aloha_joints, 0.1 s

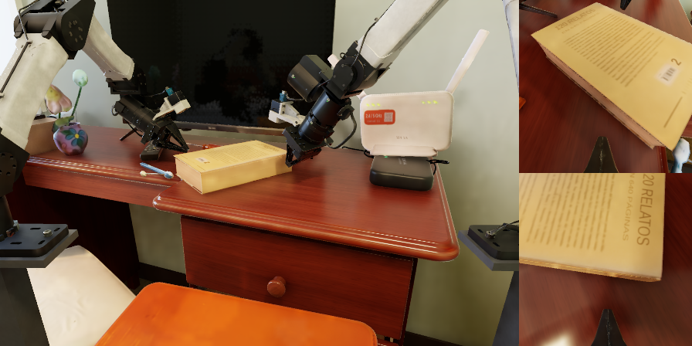R joints 51 108 60 -4 4 5, 298 -54 45, 43 42 -80, 70 -72 0, 0. L joints -7 136 100 -61 55 99, 403 212 50, -17 -80 -57, -98 21 -1, 0. Camera -410 -9 273, 94 3 -34, 3 -100 -1
[-0.121, 2.381, 1.750, -1.064, 0.962, 1.730, 0.00, 0.886, 1.892, 1.041, -0.075, 0.072, 0.086, 0.00]

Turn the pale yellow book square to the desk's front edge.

[-0.162, 2.352, 1.621, -0.956, 0.969, 1.692, 0.00, 0.868, 2.010, 1.148, -0.037, 0.060, 0.066, 0.00]
